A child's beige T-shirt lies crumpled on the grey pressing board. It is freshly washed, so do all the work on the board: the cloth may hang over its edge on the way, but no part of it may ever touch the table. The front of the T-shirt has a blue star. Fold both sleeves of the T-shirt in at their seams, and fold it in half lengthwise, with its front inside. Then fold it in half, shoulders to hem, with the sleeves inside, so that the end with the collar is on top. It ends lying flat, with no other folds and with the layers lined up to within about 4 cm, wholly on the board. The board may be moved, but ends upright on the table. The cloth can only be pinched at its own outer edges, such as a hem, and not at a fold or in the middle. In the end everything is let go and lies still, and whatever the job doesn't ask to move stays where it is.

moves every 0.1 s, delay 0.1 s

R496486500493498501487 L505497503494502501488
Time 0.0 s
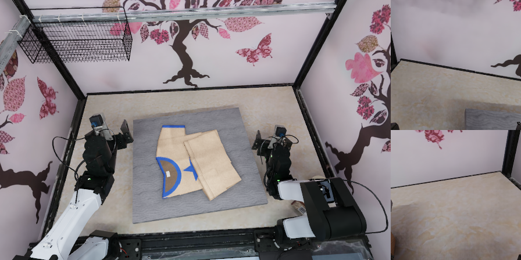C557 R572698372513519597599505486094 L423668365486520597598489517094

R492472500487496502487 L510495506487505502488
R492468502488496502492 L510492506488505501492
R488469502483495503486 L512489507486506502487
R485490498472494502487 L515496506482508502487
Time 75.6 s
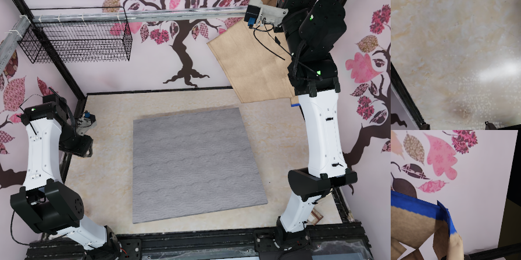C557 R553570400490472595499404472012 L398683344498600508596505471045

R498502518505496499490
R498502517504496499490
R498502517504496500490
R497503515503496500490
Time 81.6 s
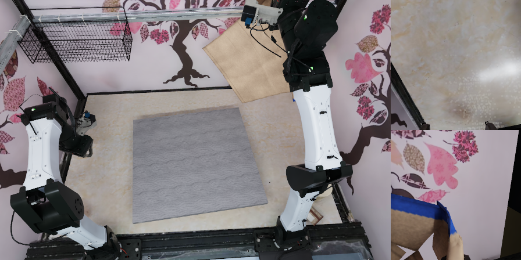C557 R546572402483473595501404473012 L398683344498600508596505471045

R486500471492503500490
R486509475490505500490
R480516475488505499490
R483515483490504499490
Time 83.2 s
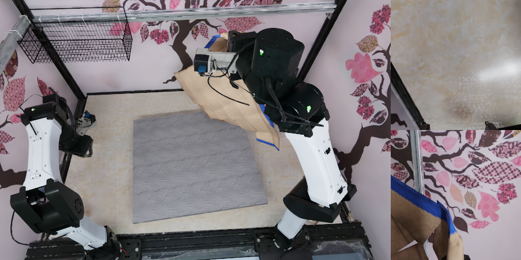C557 R516586367474510596498401510012 L398683344498600508596505471045

R488528487490505501490
R487530486489506500490
R483532482489506501490
R487527486491505501490
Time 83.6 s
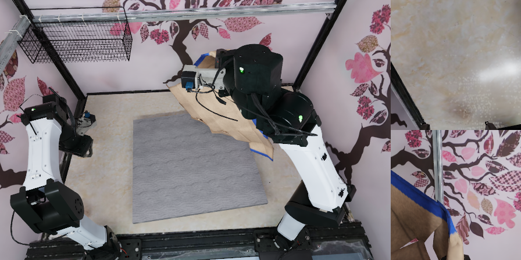C557 R510593359473519594498402519012 L398683344498600508596505471045

R488530489491506500490
R488532487490506500490
R484534483490505500490
R487529487492505500490
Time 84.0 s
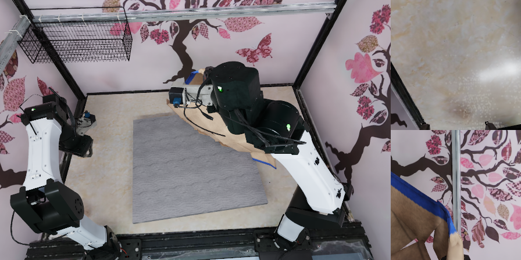C557 R503601353473527592498404527012 L398683344498600508596505471045

R488532488492506499490
R488533487492506500490
R483537483491505500490
R488530488492505499490
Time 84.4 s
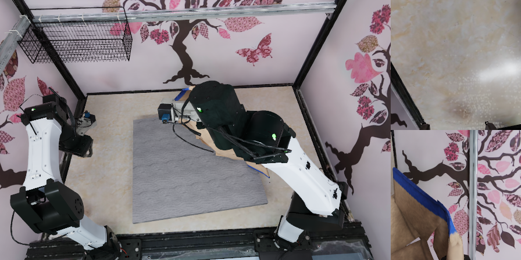C557 R497610347473535590497406535012 L398683344498600508596505471045

R489529488493506499490
R487534489493506499490
R479541486492505498490
R482539491492505497490
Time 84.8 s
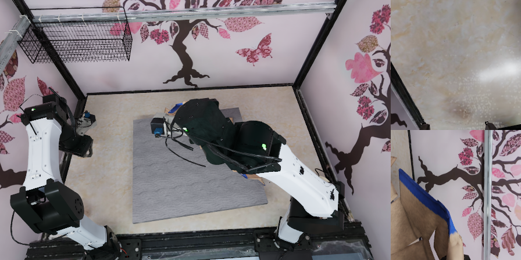C557 R493617340473540587499409542012 L398683344498600508596505471045

R484537491493505497490
R483540490493506497490
R479546486493505496490
R482540490494505496490
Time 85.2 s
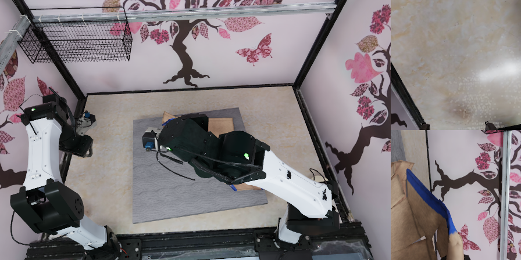C557 R488625334473546584500412548012 L398683344498600508596505471045

R483541491494505495490
R482542490493505496490
R480547486492505495490
R483542490493505495490
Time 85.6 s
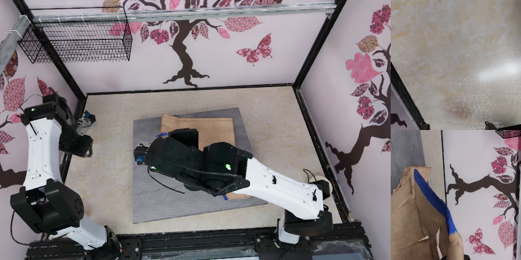C557 R483633329473552581500416554012 L398683344498600508596505471045

R484544490490504495490
R484547489487504495490
R481552485484503495490
R484545487487502495490
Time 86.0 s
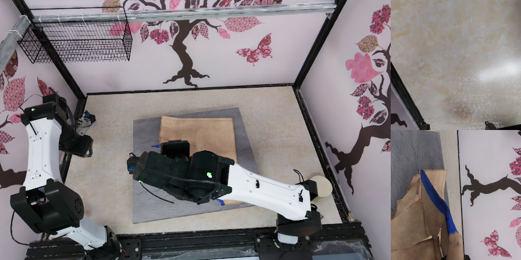C557 R478643325475560576500421562012 L398683344498600508596505471045

R485544486486502496490
R486543485485503497490
R483550483482503496490
R485546486485502494490
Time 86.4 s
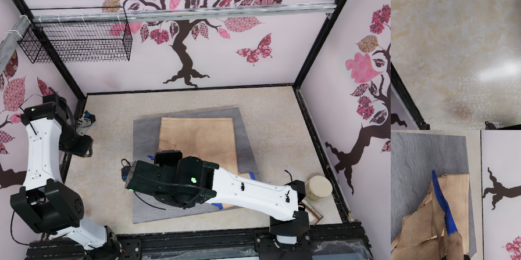C557 R473653320475569568501430571012 L398683344498600508596505471045

R485547486484502495490
R487545484483502497490
R485548482481502497490
R483555482482500498490
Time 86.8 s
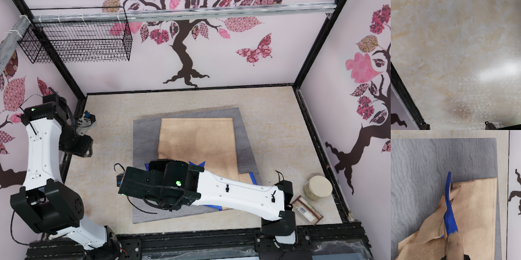C557 R469661316475578557502441581012 L398683344498600508596505471045

R481562482484499499490
R481563481486499500490
R484540486490499503490
R482530486490500506490
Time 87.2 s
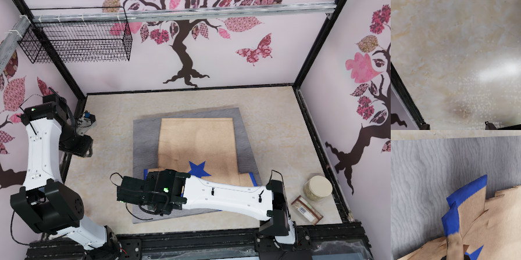C557 R465680310477586545498453588012 L398683344498600508596505471045

R482530487489501506490
R485534486488502504490
R485539484485502502490
R483544482482503501490
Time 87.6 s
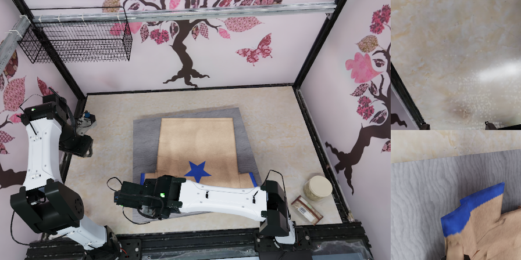C557 R460686307471588537502462592012 L398683344498600508596505471045

R487541486484502499490
R488547486483502496490
R490548486483502495490
R492542489486502495490
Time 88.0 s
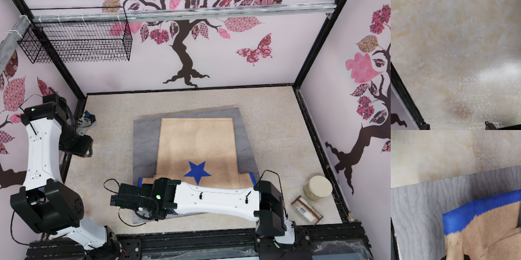C557 R456693302468591525503475597012 L398683344498600508596505471045

R497533494490503495505
R501524498493503495500
R503521500495502495514
R504520502496502495508
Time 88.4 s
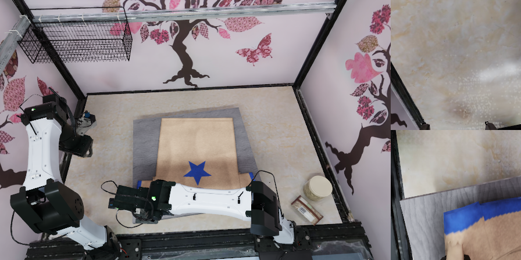C557 R454696299468593519503481598014 L398683344498600508596505471045

R505516502497502494517
R508511502498502494510
R511498500498502494512
R513484498498502494506
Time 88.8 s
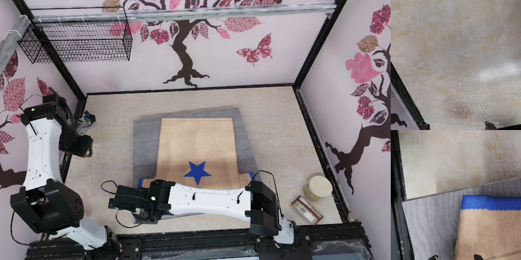C557 R454697299469593518503482598032 L398683344498600508596505471045

R511484498498502495500
R508491499499501496500
R510503499499501494500
R509506499499501494500
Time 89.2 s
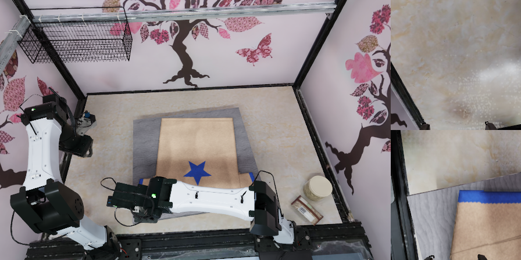C557 R455692299469593518504482598035 L398683344498600508596505471045

R507505500499501495500
R506504499499501496500
R504504500499501497500
R502504500
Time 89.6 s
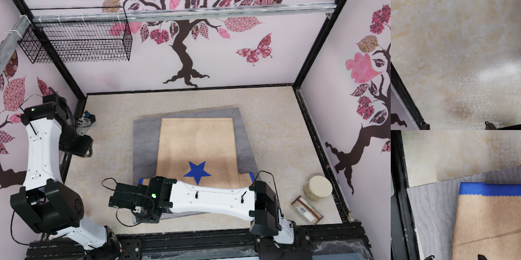C557 R457692299471594518504483598035 L398683344498600508596505471045

R500504500
R499503501
R499502501
hold
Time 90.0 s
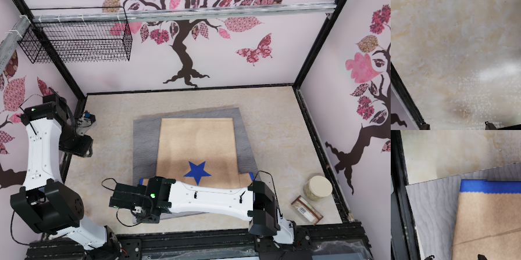C557 R457693299473595517504483598035 L398683344498600508596505471045

hold
hold
R514497504499505500500 L508501495
R529495507497511500500 L516501491499499500500
R538494509496514499500 L519501488
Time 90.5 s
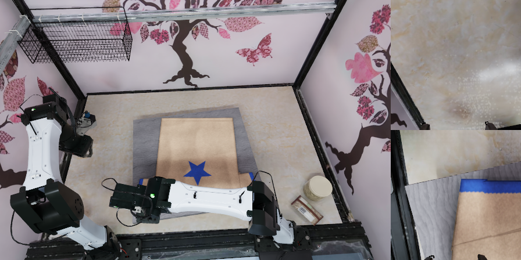C557 R459695299476596517507484598035 L399684343498600507596504472045

R544486511496517501500 L523498487500497500500
R544481511496518503500 L522497486500496500500
R544485508496517502500 L520499486499495500500
R545489508495518501506 L521500485498495500500
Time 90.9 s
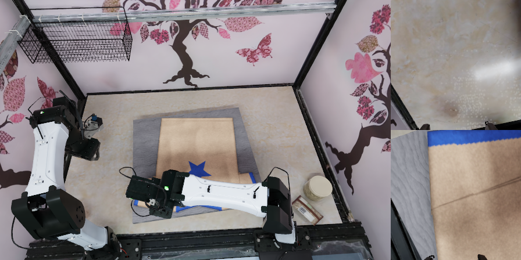C557 R472692304479596518524488596035 L406683340499600507596503472045

R546492508495519500506 L521502484498495501500
R545495507495518499500 L520501484498495501500
R547494507495518499500 L520501484498495501500
R548494506495518499500 L519501484499494500500
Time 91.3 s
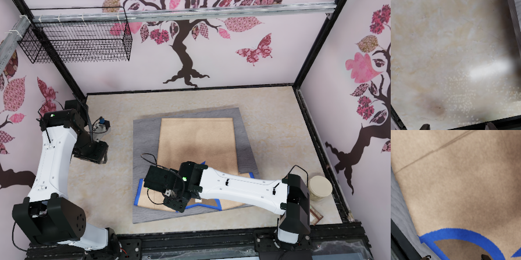C557 R484691308483597517541491591040 L413684337499600505597502474045

R546495505495517499500 L517502485498495500500
R547496506495517499505 L518502484498495500500
R548498505495518499505 L519502485498495501500
R546499504495517499500 L519503484498495501500
